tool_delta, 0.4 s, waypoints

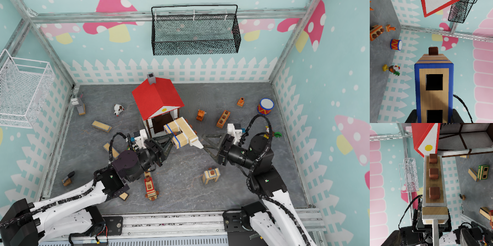R 83 685 329, -87 14 47, 11 99 -11, 62. L -38 703 349, 71 4 70, -7 -99 13, 31. Camera 986, 1 86 51, 100 -2 0

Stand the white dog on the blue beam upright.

R508506564501500503501 L500500500500500500469
